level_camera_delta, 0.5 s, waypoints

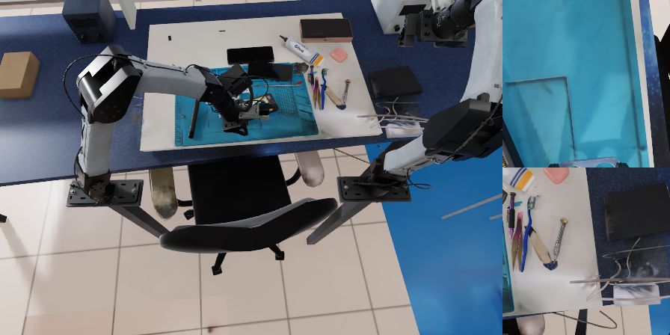R 420 511 565, -1 90 44, 100 2 0, 92. L -12 800 491, 42 91 -3, -1 -3 -100, 33. Camera 815, 1 91 40, 100 -1 0

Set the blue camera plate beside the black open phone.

R500500500 L506502502503501498495
